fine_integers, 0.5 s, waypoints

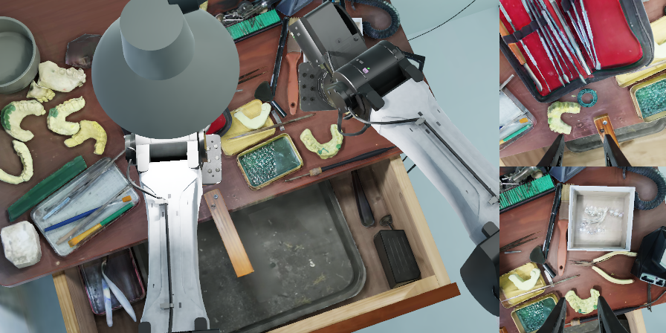R 501 -117 113, 35 -6 -94, -26 -96 -3, 33. L 460 110 87, 16 -6 -99, -30 -95 1, 40. Camera 189 109 1065, 24 -8 -97, -32 -95 0
50054,-11709,11304,30463,-4194,5614,3281,45963,10994,8689,30648,-4680,2568,3956

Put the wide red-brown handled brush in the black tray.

54473,-9225,4994,29989,-5421,5198,2626,47606,10085,4975,30674,-4974,2252,3830
